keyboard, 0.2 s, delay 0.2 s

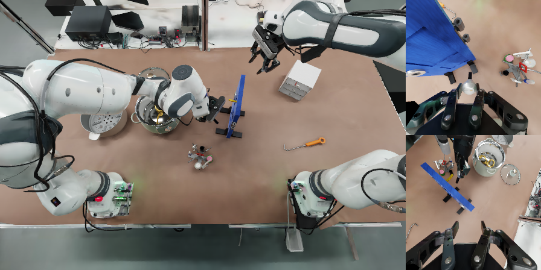R 231 583 545, -30 96 1, -52 -17 84, 58. L 32 756 384, 30 95 2, -57 20 -80, 38. Camera 935, -1 94 35, 100 1 0

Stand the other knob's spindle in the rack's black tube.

R> d2 f24 s10 k2 e7 j3 x1 L> a8 f1 s28 i3 e5 j6 x38
